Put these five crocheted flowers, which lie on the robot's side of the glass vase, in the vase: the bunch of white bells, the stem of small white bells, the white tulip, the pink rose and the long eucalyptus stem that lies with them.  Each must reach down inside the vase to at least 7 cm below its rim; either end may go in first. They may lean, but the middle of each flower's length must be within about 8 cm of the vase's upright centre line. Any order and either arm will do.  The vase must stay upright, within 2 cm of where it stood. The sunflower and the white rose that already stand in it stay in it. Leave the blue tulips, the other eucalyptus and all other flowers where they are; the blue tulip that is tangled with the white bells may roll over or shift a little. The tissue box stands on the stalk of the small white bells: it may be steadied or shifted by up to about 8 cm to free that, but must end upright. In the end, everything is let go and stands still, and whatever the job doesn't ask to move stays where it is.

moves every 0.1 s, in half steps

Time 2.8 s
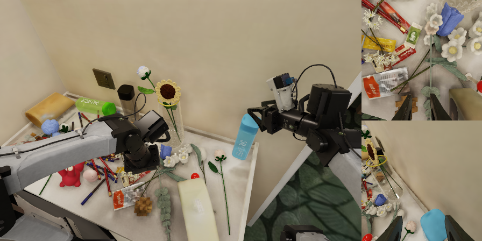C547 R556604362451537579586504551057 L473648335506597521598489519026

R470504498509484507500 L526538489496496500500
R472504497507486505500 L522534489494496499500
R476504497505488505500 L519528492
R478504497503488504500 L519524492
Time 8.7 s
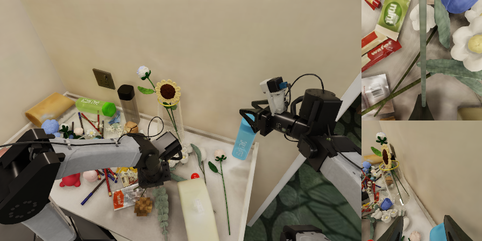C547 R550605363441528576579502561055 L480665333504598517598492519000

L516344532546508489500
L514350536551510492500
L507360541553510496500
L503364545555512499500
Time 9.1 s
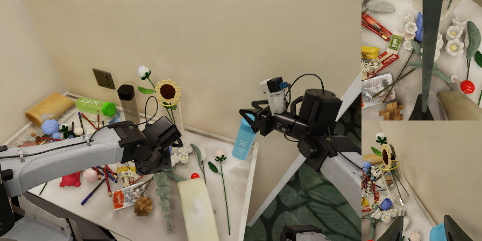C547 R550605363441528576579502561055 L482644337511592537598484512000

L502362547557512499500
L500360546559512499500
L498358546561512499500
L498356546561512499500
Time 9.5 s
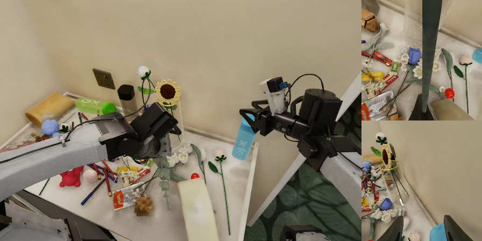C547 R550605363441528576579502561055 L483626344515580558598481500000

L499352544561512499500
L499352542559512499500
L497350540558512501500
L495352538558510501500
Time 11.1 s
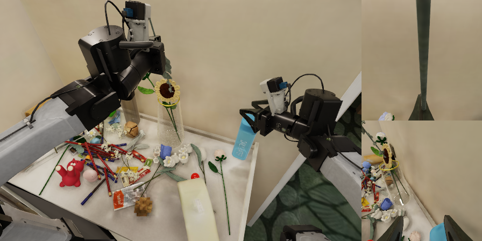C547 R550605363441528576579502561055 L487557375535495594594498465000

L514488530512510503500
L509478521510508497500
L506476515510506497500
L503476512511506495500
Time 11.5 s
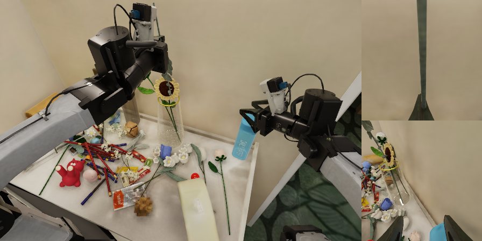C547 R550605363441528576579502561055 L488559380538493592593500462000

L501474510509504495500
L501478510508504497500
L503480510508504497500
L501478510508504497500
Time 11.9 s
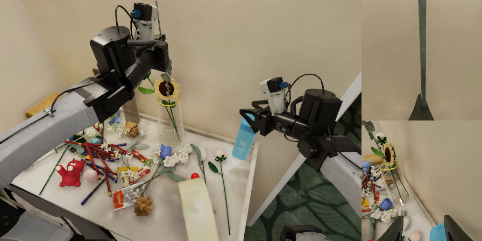C547 R550605363441528576579502561055 L488559383538492592592500462000

L500476504506504497500
L500474500506502497500
L499470494507502495500
L499472494507502495500
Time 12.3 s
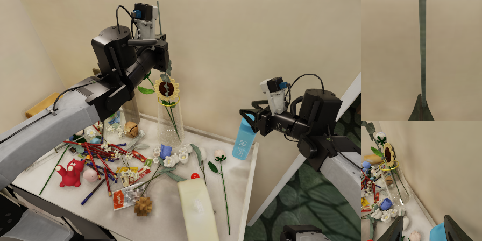C547 R550605363441528576579502561055 L489560384539492592592501461000

L499472494507502495500
L499472494507502495500
L499476496506502497500
L499486496
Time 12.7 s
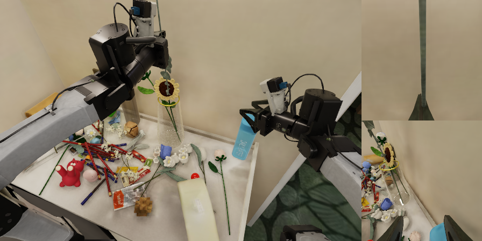C547 R550605363441528576579502561055 L489557383539490591592500461000

L498494498
L498496500
hold
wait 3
L497504508488496503500
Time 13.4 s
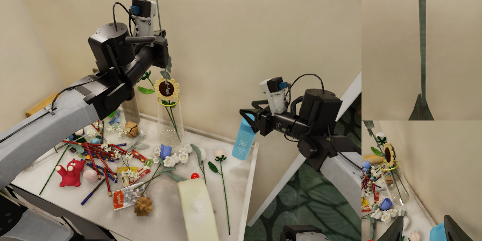C547 R550605363441528576579502561055 L489557383540490591592501460000

L496512516477494509500
L496526516481494506500
L496540514490494501500
L499568512490492499500
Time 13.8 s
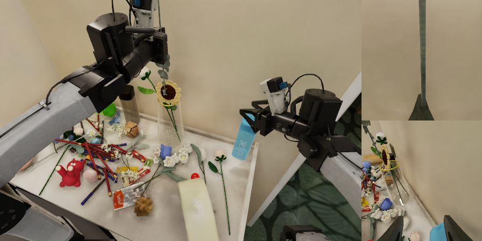C547 R550605363441528576579502561055 L488556384539495592592502461000

L501596512490490501500
L497610508488488503500
L494602501490488501500
L491592495492490499500
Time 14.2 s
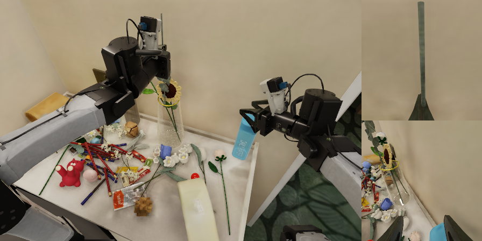C547 R550605363441528576579502561055 L488570387535497593593502465000

L491586491492490499500
L494584487492492499500
L496584485492494499500
L496586485492496499500
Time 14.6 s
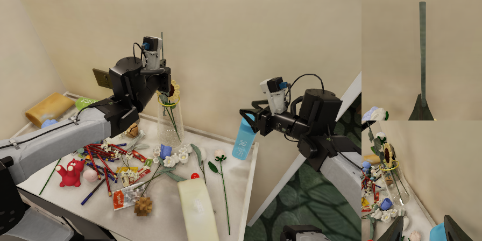C547 R550605363441528576579502561055 L488580388533498594594502467000

L496588485490496499500
L498588486490496497500
L500590486490496499500
L499592488490496499500
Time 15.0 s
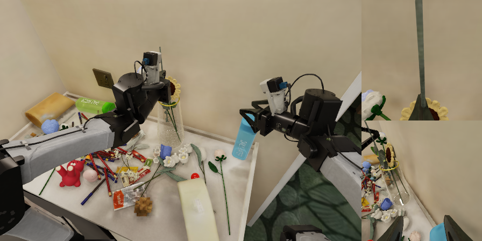C547 R550605363441528576579502561055 L487590386532496595595500468000

L501594492488496501500
L501592494486496502500
L504584497485496504500
L503578494487496504500
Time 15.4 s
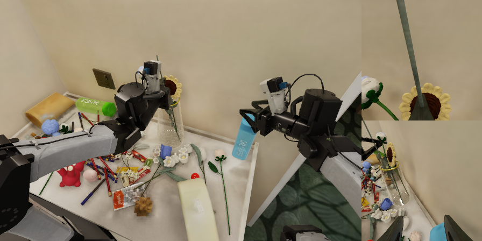C547 R550605363441528576579502561055 L487596386532497595595499468000

L503572494487496504500
L503570492487496504500
L503568492487496504500
L503568492488496503500
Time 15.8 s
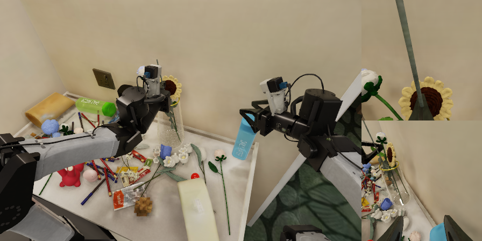C547 R550605363441528576579502561055 L486599386531497595595499469000

L503568492488498503500
L505570493488498503500
L505564493487498504500
L505558493487498504500
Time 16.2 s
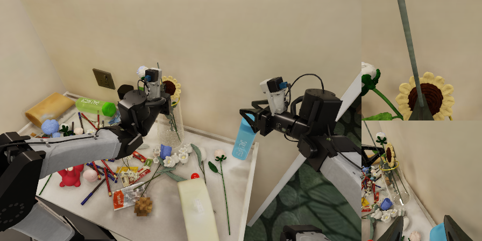C547 R550605363441528576579502561055 L486602387530498595595499470000

L503552490490498503500
L503550490490498503500
L503550490490498503500
L505548491489498505500
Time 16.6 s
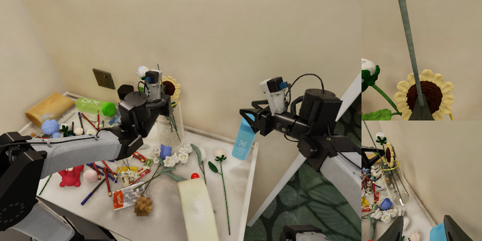C547 R550605363441528576579502561055 L486604386530499595595499470000

L503540492492498503500
L500526496494498501500
L500514498
hold
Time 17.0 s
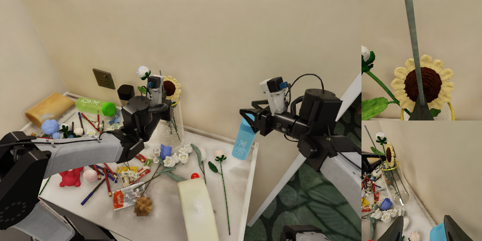C547 R550605363441528576579502561055 L487608385529502596596499471000

hold
hold
hold
R493518493487508494500 L500500500500502500524
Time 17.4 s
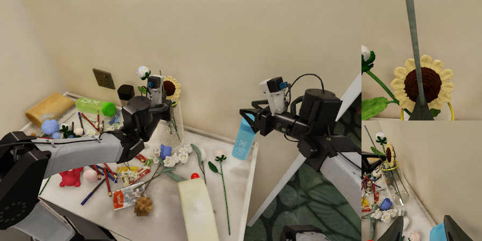C547 R549605363441529576579503561055 L487608385529502596596499471005

R484534484475516487500 L500500500500502500524
R482538480470524482500 L500500500500502502515
R490520487476532479500
R495508493478536479500
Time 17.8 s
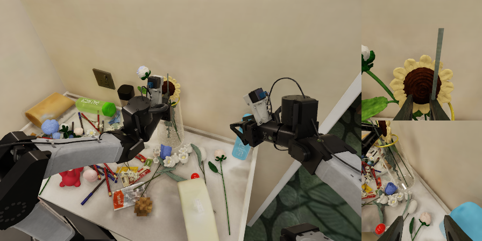C547 R544616357448548570582508556055 L487609385529502596596499471024

R499508496478540479500
R502512498478540481500 L489496472
R502516500478538481500 L481494443
R505504505486534486500 L479484439
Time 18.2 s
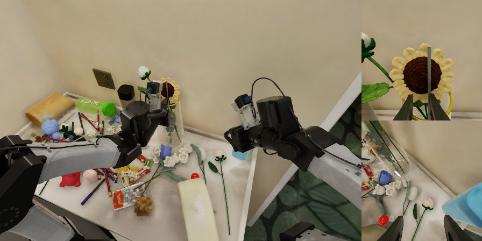C547 R540623353466568565590505543055 L485612381530506595595500470024

R501502504485532488500 L470466434504502497500
R496506498482532486500 L458468432
R496502501487526490500 L464474445502500496500
R496502503489526491500 L452474462500508498500
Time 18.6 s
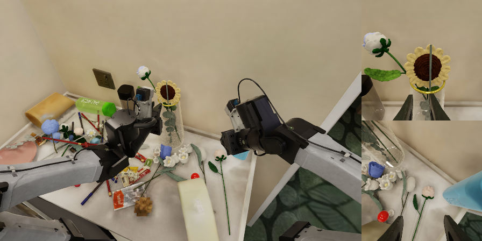C547 R539628350479578559595501532055 L480609371532506595595500468024

R496502501487528490500 L434484476494516503500
R490502501487526490500 L432486480494520503500
R489506505487526492500 L436474482496528500500
R491508505487524492500 L440482483494536501500
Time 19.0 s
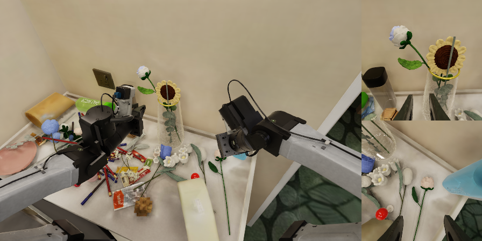C547 R537633348491586550597497522055 L466610370535515592593500464024

R489512505487524492500 L438488482491540505500
R489518509487522492500 L444486479493546505500
R490520513487522492500 L448476478495550505500
R492522515485522490500 L450460478501550506500
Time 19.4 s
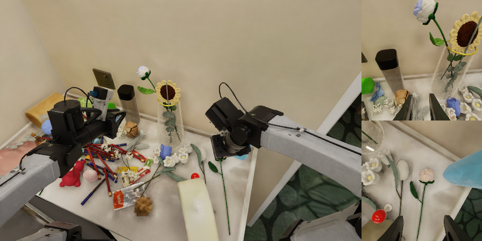C547 R536639348502592540599492513055 L449616369545530584589495454024

R493530523487520490500 L452444478507552505500
R496536532489518493500 L452446480507552507500
R500538534489516493500 L454454484507550507500
R500522530495512495500 L475450489515542506500
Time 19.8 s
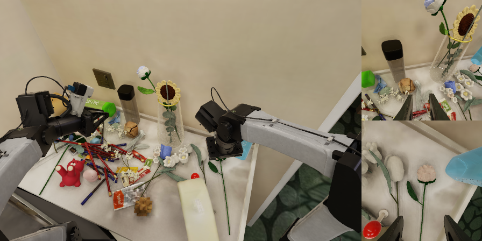C547 R535647349509594531599488507055 L438616367557538573581489442024

R504518535496512498500 L497448492523532507500
R504516537498510500500 L511452493524524505500
R503518539496508500500 L506458497520514504500
R502518534496506500500 L502464502516508502500
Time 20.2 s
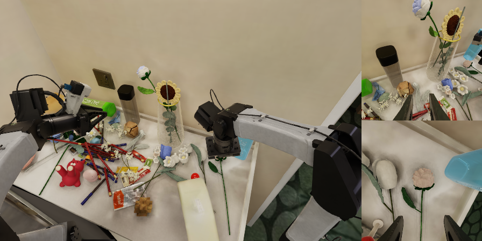C547 R536652353514595526599484503055 L438613365565535567573493433024

R498512532498506500500 L498466504514506502500
R496508530 L498468504512504501500
R497504528 L500472504510504501500
R499504528500504502500 L500484502506502501500
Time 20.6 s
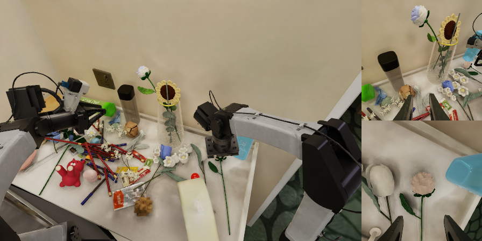C547 R537655355516596524599483501055 L438610366566532567572497431024

R499504528 L500492502
R499506526498504502500
R497502522
R496496520
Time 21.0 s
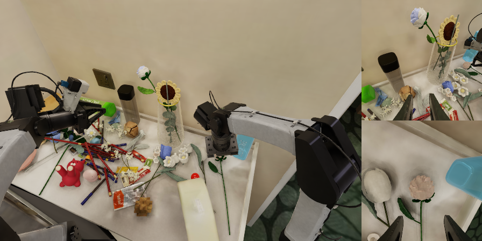C547 R537657356517596523598482500055 L438610366567532567572497430024

R494492517
R494492517
R494492517
R497496512
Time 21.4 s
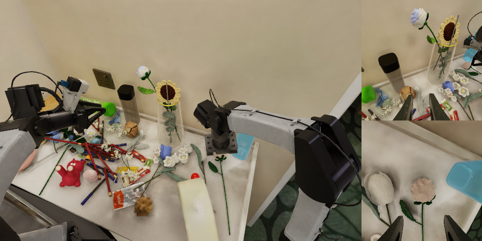C547 R536657358516596523599484499055 L438609366567532568572497430024

R499498506
hold
hold
hold
hold
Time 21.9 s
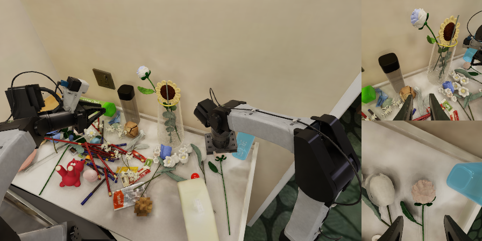C547 R536656359516596523599484499055 L438609366567532568572497430024

R499514510500496498500
R500528520502492498500
R502540520502494498500
R511546509
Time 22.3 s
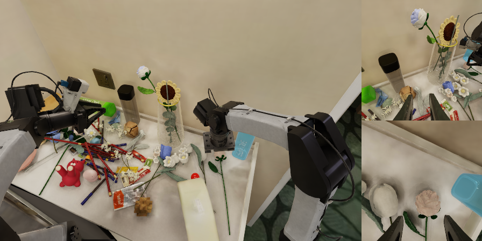C547 R535659363513595527599486501055 L438609366567532568572498430024

R516552498495498495500
R519554490493498495500
R520550488493498495500
R516536484493498495500
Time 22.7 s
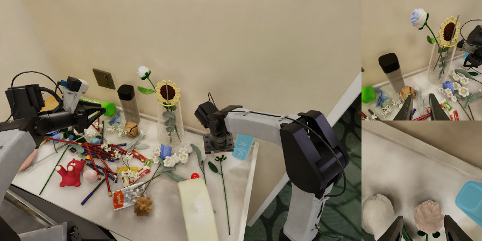C547 R536664365513595527599486501055 L438609366567532568572498430024

R514534482493498495500
R512534483493500495500
R514536484493500495500
R516538486493500495500
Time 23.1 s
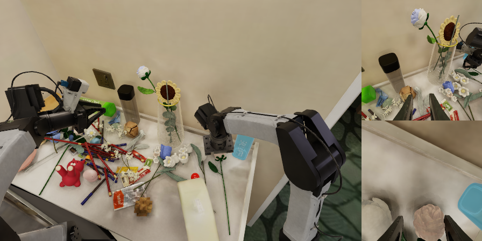C547 R536667366514595527599485502055 L438609366566532568572498431024

R516536486494500497500
R514532484494500497500
R515526480493500495500
R513522479493500495500
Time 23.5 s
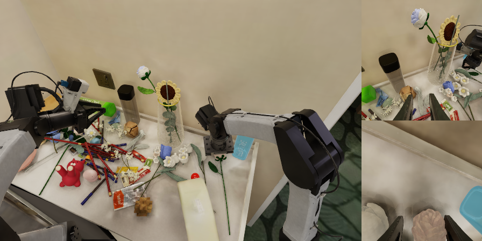C547 R536669367513595527599486502055 L438609366566532568572498431024

R513520479495500495500
R510518481495500495500
R512518481495500495500
R508514485
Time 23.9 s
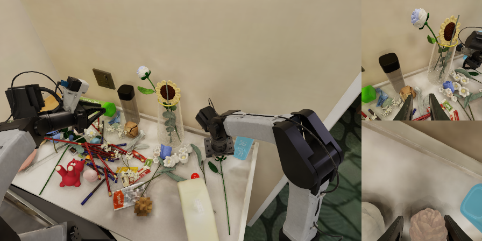C547 R537670365514596525599485502055 L438609366566532568572498431024

R505508489
R503504494
hold
hold
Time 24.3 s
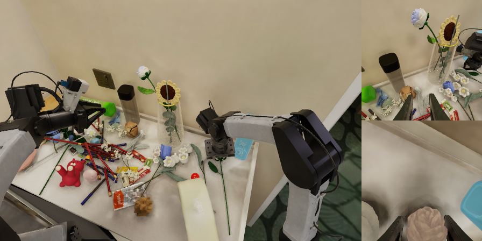C547 R538671364515596524599484502055 L438609366566532568572498431024

R500498502500500500494
R500498502500500500494
R500498502500500500488
R498498502500500500488
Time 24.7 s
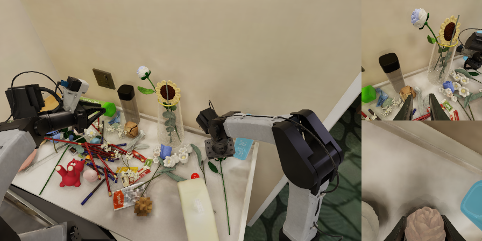C547 R538671364515596524599484502042 L438609366566532568572498431024

R500498502500500500488
R500498502500500500488
R500498502500500500488
R498498502500500500488
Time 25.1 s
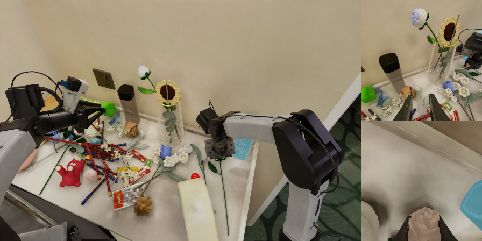C547 R538671364515596524599484502032 L438609366566532568572498431024

R498498502500500500488
R500498502500500500494
R500498502502500500494
R498498502502500500494
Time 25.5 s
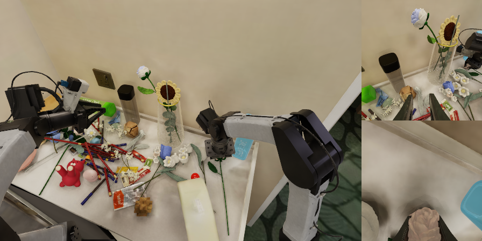C547 R538672364515596524599484502032 L438609366566532568572498431024

R500498502500500500504
hold
hold
R498498502
hold
hold
R498498504
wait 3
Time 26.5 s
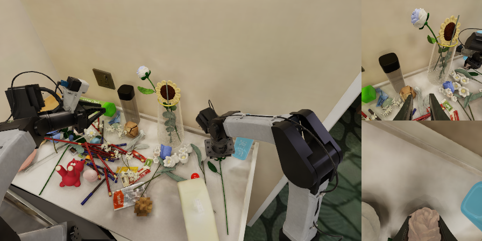C547 R538671364515596524599484502032 L438609366566532568572498431024

hold
R500468500504500500500
R498436498506498503500
R492392501517498506500
R485354506531496512500
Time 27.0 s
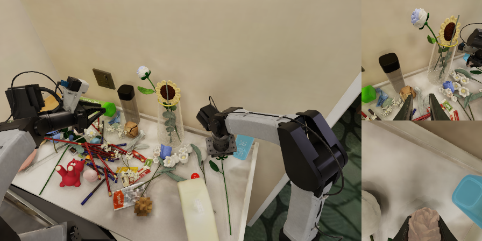C547 R539664363516596524599483503032 L438609366566532568572498431024

R476334511540494515500
R473336509544492516500
R473348505547492514500
R473354503547492514500
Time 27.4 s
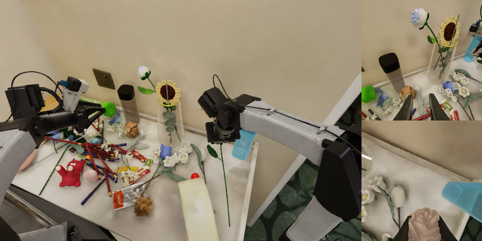C547 R534643364508590542599490504032 L438609366566532568572498431024

R473354503549492514500
R471350505551494514500
R471348507553494515500
R471346507555492515500
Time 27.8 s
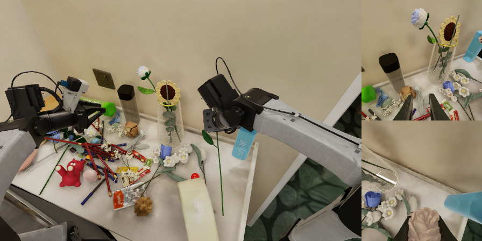C547 R528619365497576565600497508032 L438609366566532568572498431024

R475346505555492515500
R478344501553492513500
R480344498551494512500
R480344498551494512500
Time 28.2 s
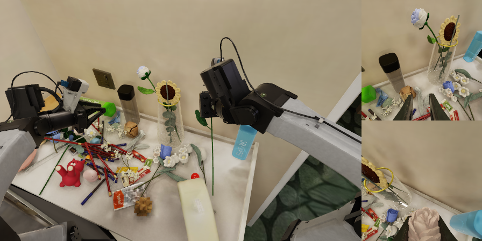C547 R521597366488555582599503513032 L438609366566532568572498431024

R482346496551494512500
R483346494551492512500
R485346492551492510500
R485346490551492510500
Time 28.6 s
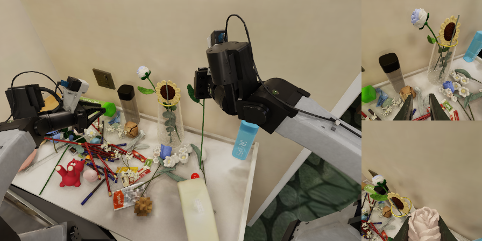C547 R515575367480530593598508519032 L438609366566532568572498431024

R485348488549492510500
R486352486549492508500
R481356488547492508500
R477366491546492504500
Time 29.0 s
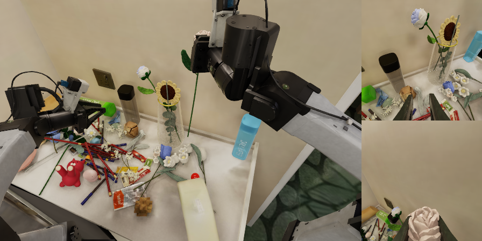C547 R512550367475500597596512525032 L438609366566532568572498431024

R465394508540492501500
R455418521536492500500
R454460531525492497500
R460490531515492494500
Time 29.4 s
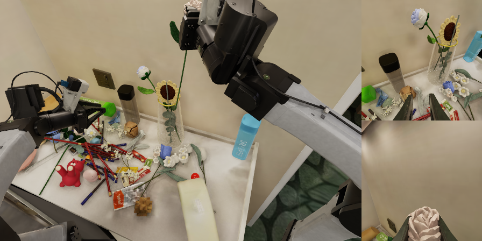C547 R506538370474483595595511528032 L438609366566532568572498431024

R469500524511492495500
R481492520510494499500
R488488515510494499500
R491486511508494501500
